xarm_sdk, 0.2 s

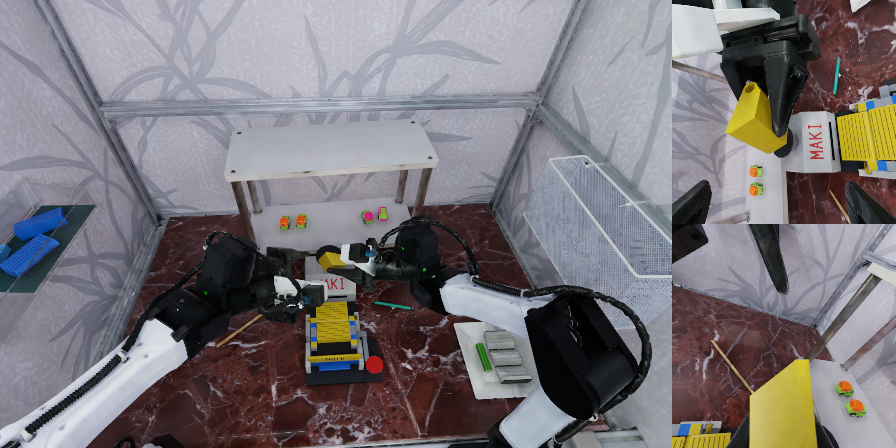R 339 1 237, 27 94 -19, 89 -18 42, 25. L 283 65 269, 56 -67 -49, -66 0 -75, 89. Camera -116 22 828, 70 -4 -72, -6 -100 0
right.set_servo_cartesian([339.1, 1.4, 237.0, 114.0, -62.6, 142.3])
right.set_gripper_position(234)
left.set_servo_cartesian([283.0, 64.9, 268.6, -123.2, -26.0, -124.2])
left.set_gripper_position(841)

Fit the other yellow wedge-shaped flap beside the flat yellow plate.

right.set_servo_cartesian([319.3, 2.1, 243.6, 96.1, -38.5, 163.2])
right.set_gripper_position(134)
left.set_servo_cartesian([258.1, 76.0, 268.7, -141.8, -35.0, -96.5])
left.set_gripper_position(846)
